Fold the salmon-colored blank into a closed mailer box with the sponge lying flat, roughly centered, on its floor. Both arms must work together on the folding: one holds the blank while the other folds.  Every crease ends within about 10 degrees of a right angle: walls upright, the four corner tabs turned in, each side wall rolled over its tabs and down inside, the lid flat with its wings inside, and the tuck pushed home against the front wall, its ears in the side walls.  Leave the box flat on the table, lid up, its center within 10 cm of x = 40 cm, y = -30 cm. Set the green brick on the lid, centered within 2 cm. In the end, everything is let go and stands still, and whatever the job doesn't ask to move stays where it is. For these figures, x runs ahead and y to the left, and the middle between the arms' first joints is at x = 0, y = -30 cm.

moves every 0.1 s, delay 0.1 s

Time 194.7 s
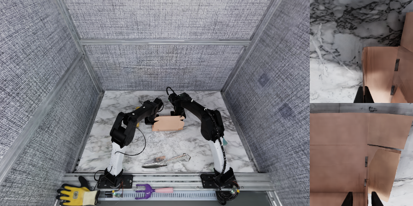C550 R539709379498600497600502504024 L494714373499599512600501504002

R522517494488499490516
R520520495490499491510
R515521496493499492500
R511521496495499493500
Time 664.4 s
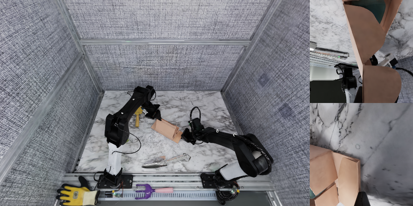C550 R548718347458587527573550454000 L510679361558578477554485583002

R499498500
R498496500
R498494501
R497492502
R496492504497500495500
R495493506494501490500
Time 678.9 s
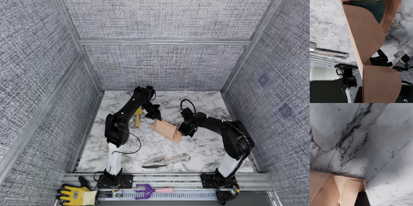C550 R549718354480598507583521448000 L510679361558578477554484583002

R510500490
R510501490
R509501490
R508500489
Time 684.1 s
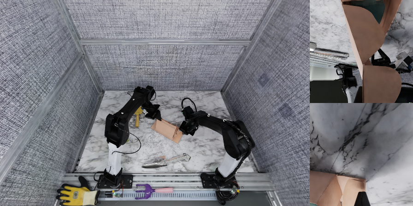C550 R550716355480598507583520447000 L510679361558578477554484583002

R498510501
R499510501
R499508501
R499504500
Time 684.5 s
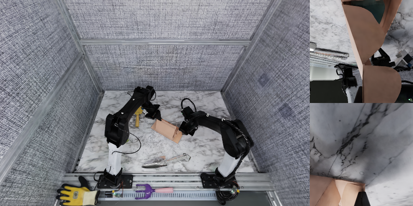C550 R550718355481598506583519447000 L510679361558578477554484583002

R499502500
R500502501
R500502501
R500502501
R499502500
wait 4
R500502500
R501502500
R502502499
R502503499
R502503498
R501502498
R501502498
R502502498
R501502498
R501502498
R501502498
R501502498
R501502498
R501502498
R501502498
R501502498
R502502498
R502502497
R502502497
R503502496
R503502496
R503502496
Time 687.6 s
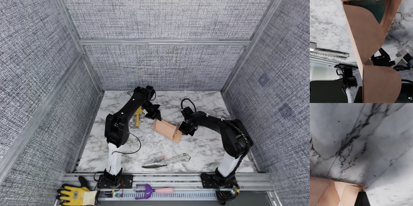C550 R550718355480598506583520447000 L510679360558578477554485583002

R503502496
R503502496
R503502496
R503502496
R503501496
R503501496
R503502496
R503502496
R503502496
R503502496
R503502496
R503502496
R504502495
R505501494
R505502493
R506502493
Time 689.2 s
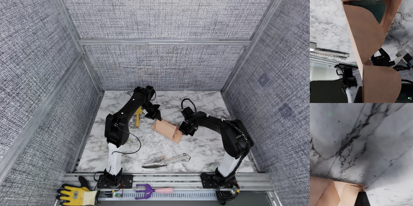C550 R550718355480598507582521447000 L510679360558578477554484583002

R506502493
R506502493
R506502493
R506502493
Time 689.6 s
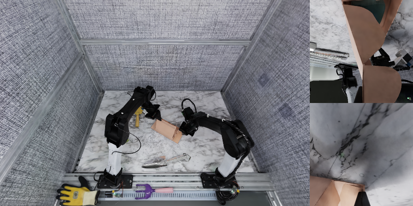C550 R550718355479598507582521447000 L510679360558578477554484583002

R506502493
R506501493
R506502493
R506502493
R506501493
R506502493
R506502493
R506502493
R506502493
R507502492
R507502491
R508502490
R509502490498499498500
R509502490497499498500
R509502490497499498500
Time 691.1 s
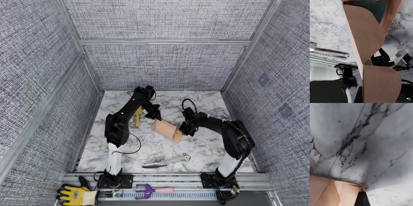C550 R550718355478597508582523447000 L510679361558578477554484583002

R509502490497499497500
R509502490497500497500
R509502490497500497500
R509502490497500497500
R509502490497500497500
R509502490497500497500
R509502490497500497500
R509502490497500497500
R509502490497500497500
R509502490497500497500
R509502490497500497500
R509502489497500497500
R510502489497500497500
R511502488497500497500
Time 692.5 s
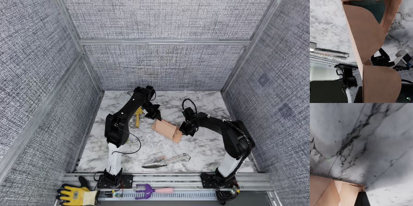C550 R550718355478597508582523448000 L510679361558578477554484583002

R512502488497500497500
R512502488497500496500
R512502488496499496500
R512502488496499496500
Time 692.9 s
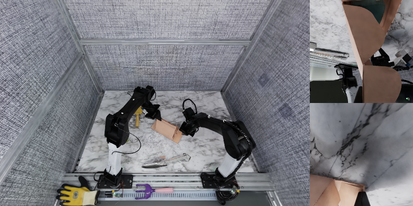C550 R550718355477597509582524448000 L510679361558578477554484583002

R512502488496500496500
R512502487496500496500
R512502488496500495500
R512502488496500495500
R512502487496500495500
R512502488496500495500
R512502488496500495500
R512502488496500495500
R512502488496500495500
R512502488496500495500
R512502488496500495500
R513501488496500495500
R513501488496500495500
R514501489496500495500
R514501489496500495500
R514501489496500495500
R514501489496500495500
R514501489496500495500
R514501489496500495500
R513501489496500495500
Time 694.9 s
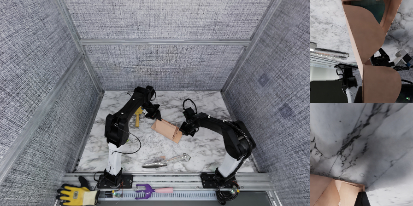C550 R550718355476597509582525448000 L510679361558578477554484583002

R513501489496500495500
R513501489496500495500
R512501490497501495500
R511501490497501496500
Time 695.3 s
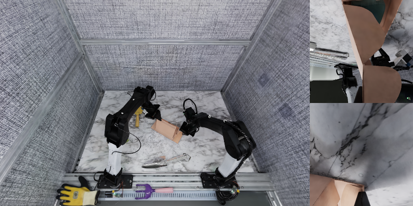C550 R554719353480598506582520447000 L510679360558578477554484583002

R501497496
R496496499
R495496500
R495496501
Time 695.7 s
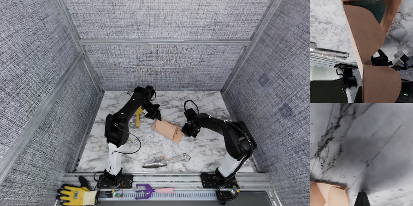C550 R555719353482598506583518447000 L510679360558578477554484583002

R494496501
R494496502
R495497503
R495497503
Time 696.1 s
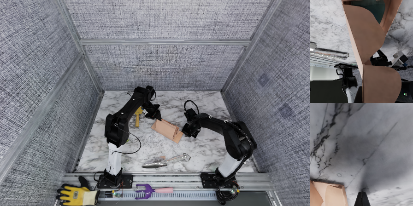C550 R555719352483598505583517446000 L510679360558578477554484583002

R495497503
R495497503
R496497504
R495489503504500505500
R494482502507500508500
R491479501509501509500
R487481501510501509500
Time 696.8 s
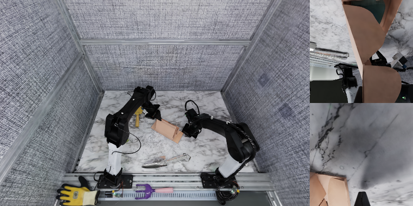C550 R554715350477597508582523448000 L510679360558578477554484583002

R481488506510501510500
R477492510510501511500
R470493516512501513500
R466491520514501514500
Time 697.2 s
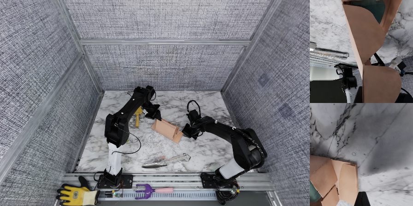C550 R550713350470594515579534449000 L510679360558578477554484583002

R469490521512501511500
R474490521509501508500
R479491521507502506500
R480493520505501504500
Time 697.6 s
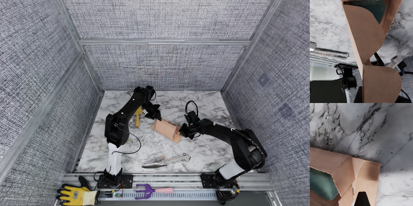C550 R545712353463590522576543451000 L510679360558578477554484583002

R483494518504501503500
R486495516504500503500
R498496508504501502514
R506497502504500502507
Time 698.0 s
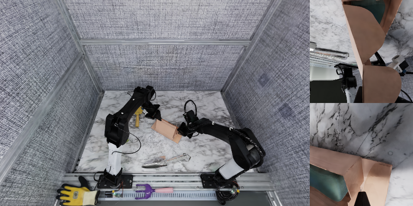C550 R542712354462590523575544451002 L510679360558578477554484583002

R513498497503500502511
R516497494503500502500
R510495500504499502505
R506498501504498501506
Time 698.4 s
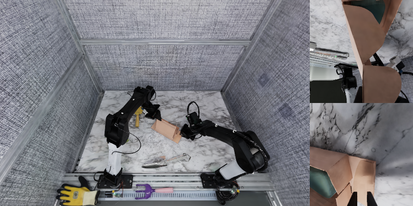C550 R547712351462590523574544450013 L510679360558578477554484583002

R504502501504498501506
R503507502503499501505
R501507505504499502500
R498505509505499502500
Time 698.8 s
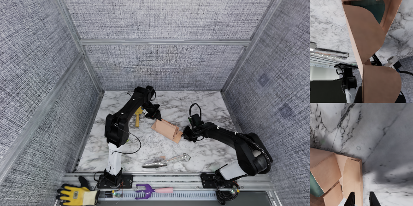C550 R550715348463590522575543449019 L510679360558578477554484583002

R496504510505499502500
R496504511504499502500
R495504511504499501500
R496506509503499501500
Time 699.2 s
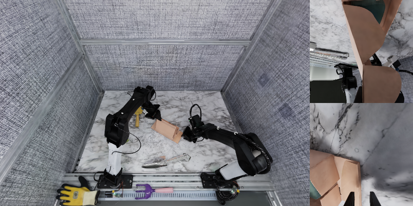C550 R549716349461589524574545451019 L510679360558578477554484583002

R496508508
R495507508
R493505510
R494504510
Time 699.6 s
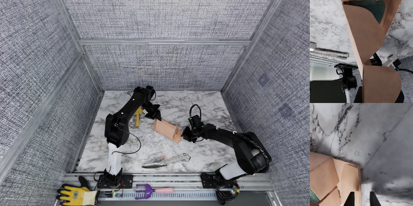C550 R549717349461589524574545451019 L510679360558578477554484583002

R495502510
R495500510503499501500
R495500510503500501500
R495500510503500501500
R495500510503500501500
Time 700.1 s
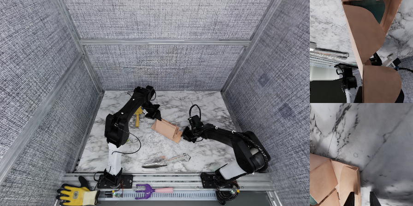C550 R549718350461589524574545451019 L510679360558578477554484583002

R496500508
R497500506
R498500504
R499500502
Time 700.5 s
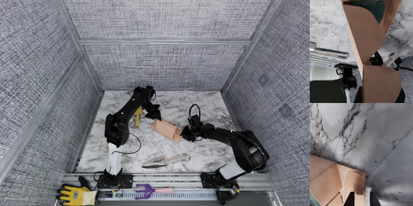C550 R548718352460588525574547452019 L510679360558578477554484583002

hold
hold
hold
R498497502500500499515
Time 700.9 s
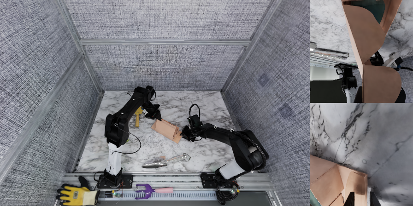C550 R548718352460588526574547452019 L510679360558578477554484583002

R496495504500500499515
R495495505499500499522
R496496504498501499514
R497497502499501499516
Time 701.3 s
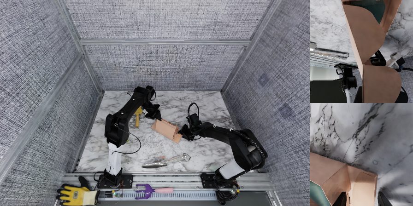C550 R545716354459588526574548453047 L510679360558578477554484583002

R498498501499501499509
R499498500499501499505
hold
R505501498499501499485
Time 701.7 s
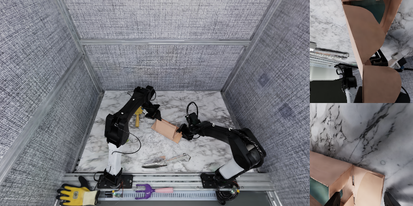C550 R544716354460588525574548453055 L510679360558578477554484583002

R508503496499501499485
R511505494499501499475
R512506493500500500483
R509506492500500500486
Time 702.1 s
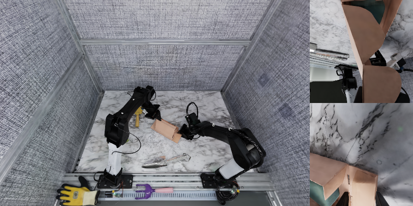C550 R546717353462589524575545451025 L510680361558578477554485583002

R504502496502499501495
R501501497
R501500498
R501499498502500503500
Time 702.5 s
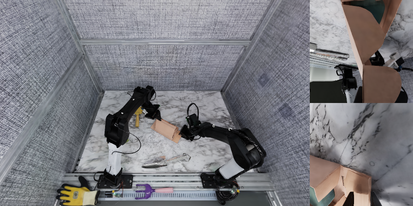C550 R546718353461589525574546452021 L510680361558578477554485583002

R502497498503500505500
R501496498505500508500
R499494498507500511500
R498492499508499513500
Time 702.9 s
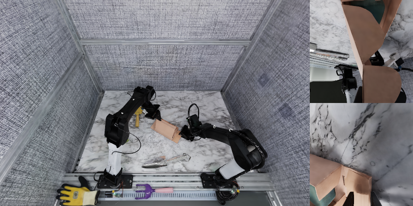C550 R546718353457586529572551454021 L510680361558578477554485583002

R496491500508499514500
R496489501507499513500
R495487501507499513500
R495487501506499510500
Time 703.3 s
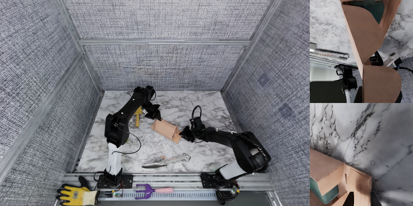C550 R546717353450580533567560456021 L510680361558578477554485583002

R495487502505499508500
R495487503505499506500
R496487503505500506500
R496487503505500506500
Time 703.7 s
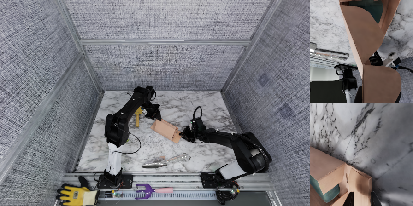C550 R546717352448579533566562457021 L510680361558578477554485583002

R496487504505500506500
R496488504504499505500
R497492504503499503500
R497495502
